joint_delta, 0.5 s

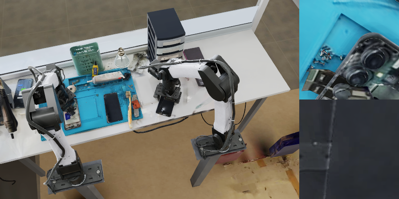R joints 33 106 65 -51 0 63, 260 -138 14, -3 0 -100, -50 -87 2, 73. L joints 3 107 68 -53 4 -32, 319 315 22, -1 -6 -100, 57 -82 4, 21. Camera -341 85 1106, 50 -11 -86, -23 -97 0

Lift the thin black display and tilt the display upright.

R501505490504496501495 L534468539442489647489
